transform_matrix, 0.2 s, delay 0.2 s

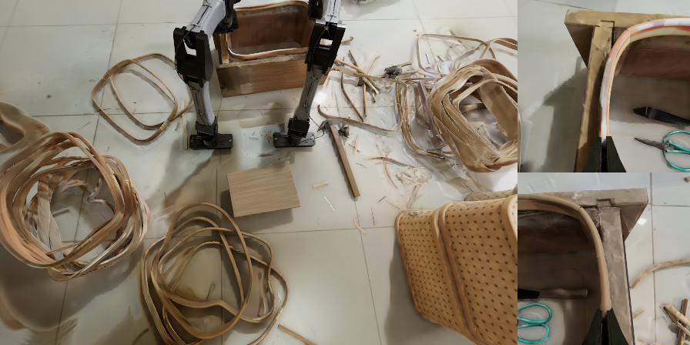R 512 -297 219, 56 3 -83, 6 -100 0, 6. L 446 110 218, 55 14 -82, 23 -97 -1, 6. Camera -414 5 898, 28 -3 -96, -4 -100 2
right matrix: 0.828 0.059 0.557 0.512 0.051 -0.998 0.030 -0.297 0.558 0.004 -0.830 0.219; gripper: 0.006
left matrix: 0.803 0.233 0.549 0.446 0.187 -0.973 0.139 0.110 0.566 -0.010 -0.824 0.218; gripper: 0.006

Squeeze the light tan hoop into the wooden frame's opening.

right matrix: 0.826 0.038 0.563 0.508 0.028 -0.999 0.027 -0.266 0.564 -0.007 -0.826 0.225; gripper: 0.000
left matrix: 0.800 0.226 0.557 0.452 0.181 -0.974 0.135 0.080 0.573 -0.008 -0.820 0.223; gripper: 0.000
